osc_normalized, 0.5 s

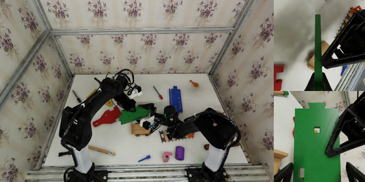R 302 33 131, 38 92 -12, 52 -11 85, 94. L 311 67 158, -3 -49 -87, -70 -61 37, 11. Camera -149 59 875, 64 -2 -77, -2 -100 0

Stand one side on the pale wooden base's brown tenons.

[-0.039, -0.090, 0.014, 0.002, -0.003, 0.003, -1.00, 0.000, 0.000, 0.000, 0.000, 0.000, 0.000, 1.00]
